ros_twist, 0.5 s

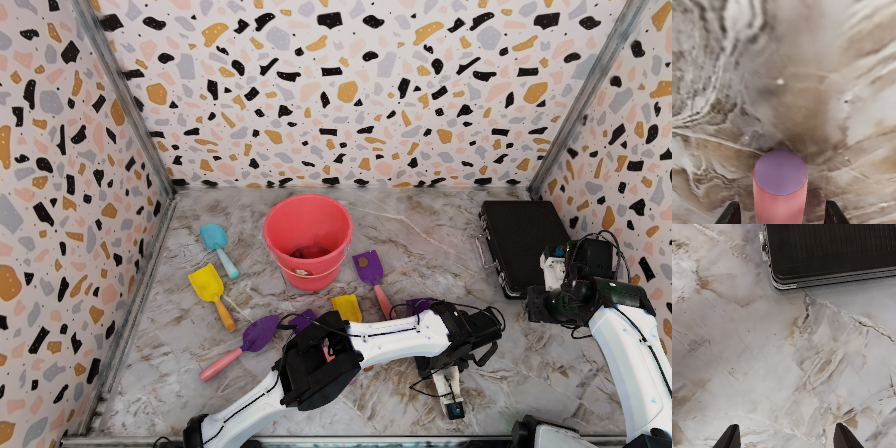R 247 -370 162, 41 -11 -91, -14 -99 6, 49. L 177 -163 25, 11 -10 -99, -14 98 -11, 40. Camera -132 58 876, 65 0 -76, 0 -100 0

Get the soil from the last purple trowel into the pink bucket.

right_twist: {linear: {x: 0.000, y: 0.000, z: 0.000}, angular: {x: 0.00, y: 0.00, z: 0.00}}
right_gripper: {position: 0.050}
left_twist: {linear: {x: 0.082, y: 0.021, z: 0.088}, angular: {x: -0.16, y: -0.13, z: 0.07}}
left_gripper: {position: 0.045}
